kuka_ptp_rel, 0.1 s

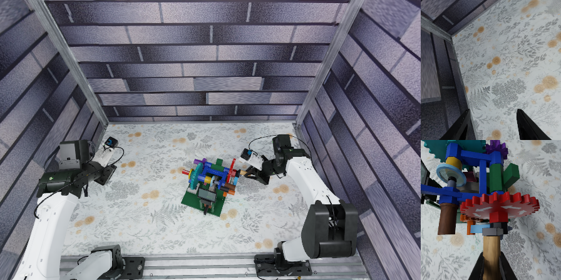R joints 1 84 64 -55 -39 -62, 299 -198 172, 20 63 -75, 93 -36 -5, 17. L joints 6 60 68 -55 0 35, 285 335 272, 67 7 -74, -35 -85 -40, 56. Camera -115 -36 903, 63 -1 -78, -2 -100 0

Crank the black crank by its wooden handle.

R: PTP_REL {A1 0.15, A2 -0.35, A3 -0.46, A4 0.01, A5 -0.08, A6 0.24}
R: GRIP(0.0)
L: GRIP(55.3)
